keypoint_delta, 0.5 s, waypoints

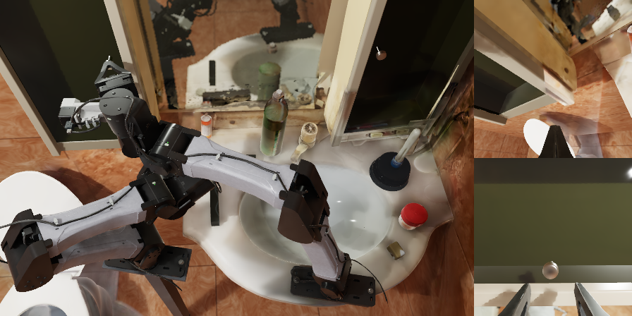R -249 643 559, -40 9 91, -1 -100 9, 47. L -199 883 512, -36 35 86, 75 66 4, 0. Camera 1051, 0 87 50, 100 0 0

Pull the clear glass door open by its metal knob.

R490503534500489501499514499 L500500500501501500501501500
